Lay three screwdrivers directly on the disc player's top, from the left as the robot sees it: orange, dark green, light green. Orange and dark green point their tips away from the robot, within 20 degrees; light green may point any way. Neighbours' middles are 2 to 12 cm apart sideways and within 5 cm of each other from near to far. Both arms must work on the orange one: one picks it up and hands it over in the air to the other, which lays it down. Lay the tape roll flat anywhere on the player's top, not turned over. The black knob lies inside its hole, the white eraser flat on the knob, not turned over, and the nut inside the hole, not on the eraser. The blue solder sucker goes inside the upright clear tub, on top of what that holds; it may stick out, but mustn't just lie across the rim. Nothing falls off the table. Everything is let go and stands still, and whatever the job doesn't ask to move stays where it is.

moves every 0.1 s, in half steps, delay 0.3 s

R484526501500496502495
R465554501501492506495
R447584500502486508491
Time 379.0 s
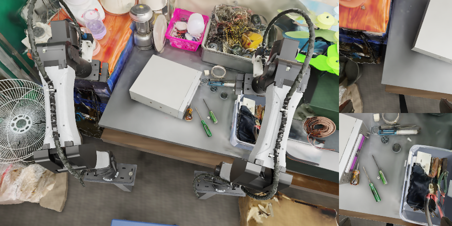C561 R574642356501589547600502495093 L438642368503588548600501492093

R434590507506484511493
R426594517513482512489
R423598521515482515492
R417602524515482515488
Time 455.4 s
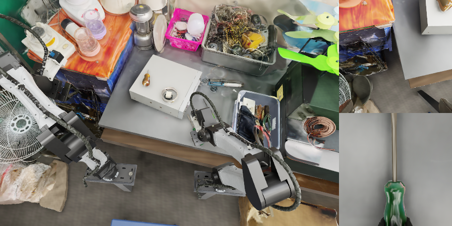C561 R539717340487595530593501537019 L411651361524583550591499458092

R501360485
R498352490493504497500
R482380510489508496500
R471408528487512494500
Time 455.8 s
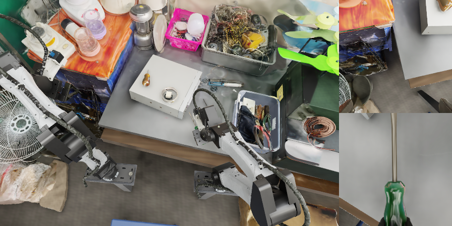C561 R539704338486593533593501537019 L411651361524583550591499458092

R461444548487516494500
R458460565489518496500
R454462576495520497500
R449448583504520499500
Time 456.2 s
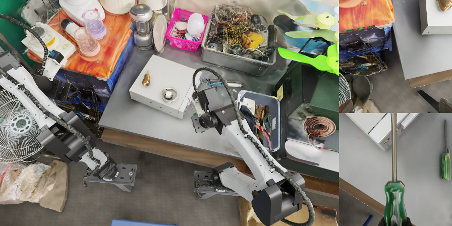C561 R533684345486594532594502534019 L411651361524583550591499458092

R444450588506520499500
R444456588504520499500
R446466588502520498500
R447470586502520498500
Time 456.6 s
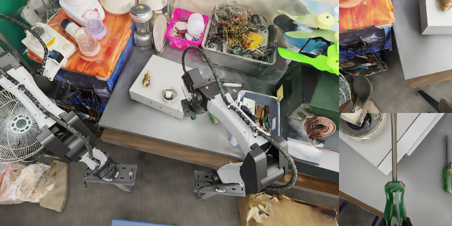C561 R526680356490595529596502528019 L411651361524583550591499458092

R447476582502520498500
R448480579502520498500
R448486577499520496500
R449492575499520496500
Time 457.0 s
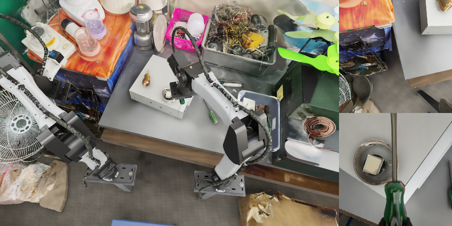C561 R515676372492595531598502520019 L411651361524583550591499458092

R452498568499518496500
R457502561499518494500
R463502552499516494500
R466502547499516494500
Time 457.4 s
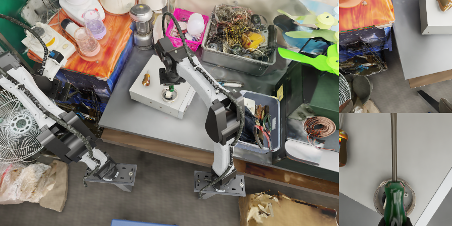C561 R504675389494594533599503510019 L411651361524583550591499458092

R473508538497514493500
R476514533497512493500
R484532522494510491500
R492548510492510491500
